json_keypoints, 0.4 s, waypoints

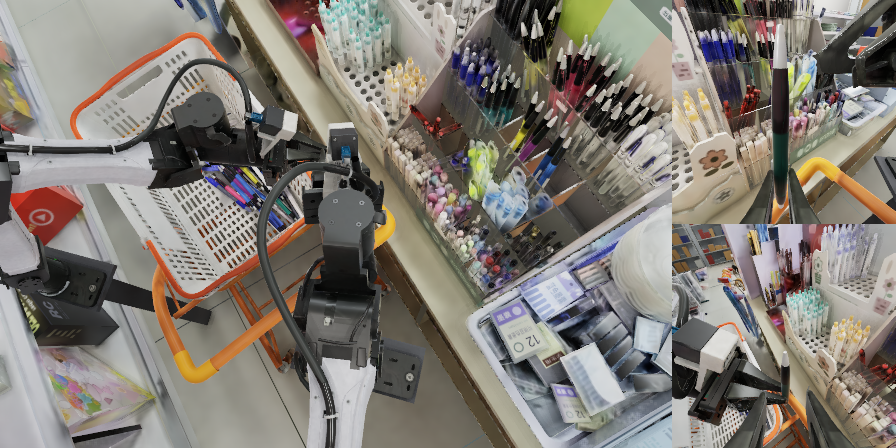R 255 -229 289, 87 37 -31, 35 -93 -14, 29. L 288 -193 207, 17 -98 -14, -99 -17 1, 10. Camera 1 -371 900, 25 18 -95, 26 -96 -11
{"right": {"points": [149.9, -274.3, 327.2, 246.1, -206.8, 292.9, 263.0, -252.1, 286.0]}, "left": {"points": [268.3, -76.2, 223.7, 273.4, -195.9, 207.0, 303.0, -190.8, 206.7]}}

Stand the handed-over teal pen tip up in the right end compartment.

{"right": {"points": [181.8, -260.3, 318.3, 277.5, -191.9, 284.0, 295.2, -237.9, 277.6]}, "left": {"points": [269.1, -77.3, 224.5, 277.5, -196.4, 208.0, 300.3, -192.5, 207.9]}}
